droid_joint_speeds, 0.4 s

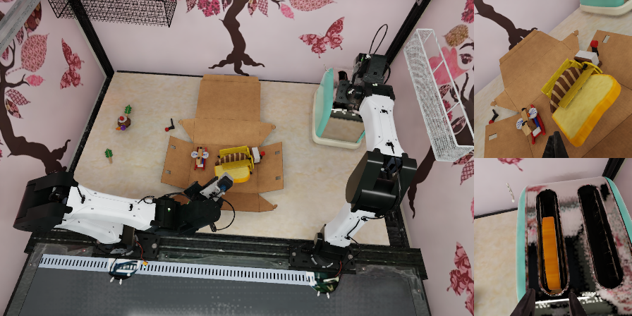R joints -9 99 92 -37 -1 -1, 479 -374 235, 70 -9 -70, -12 -99 0, 29. L joints -82 72 31 1 -58 -2, 177 40 148, 90 -29 -33, -44 -73 -53, 0. Camera -184 -35 915, 50 1 -87, 6 -100 2

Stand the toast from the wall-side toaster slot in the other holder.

[0.00, 0.00, 0.00, 0.00, 0.00, 0.00, 0.69, 0.00, 0.00, 0.00, 0.00, 0.00, 0.00, 1.00]
